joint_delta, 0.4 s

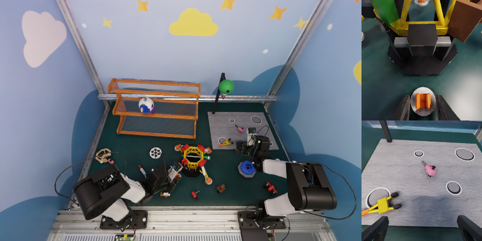R joints -2 84 26 25 -1 -4, 372 -311 79, 83 -1 -56, 2 -100 5, 93. L joints -49 85 8 41 1 0, 196 74 25, 52 -62 -59, -76 -65 0, 37. Camera -138 74 882, 64 -2 -77, 0 -100 2

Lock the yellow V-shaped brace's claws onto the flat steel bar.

R531499529373576621500 L498483492483497500501
